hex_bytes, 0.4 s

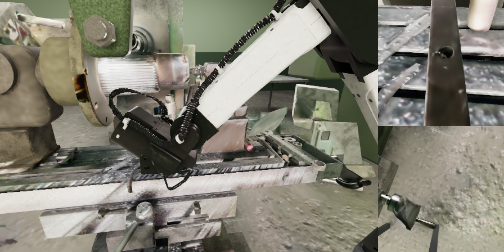R 703 8 728, -22 89 41, 87 -1 49, 94. L -75 252 445, -22 48 85, 97 2 24, 29. Camera 320, 0 35 94, 100 0 0

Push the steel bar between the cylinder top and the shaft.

800800800800800800000A0A90F6418628247D8FFF
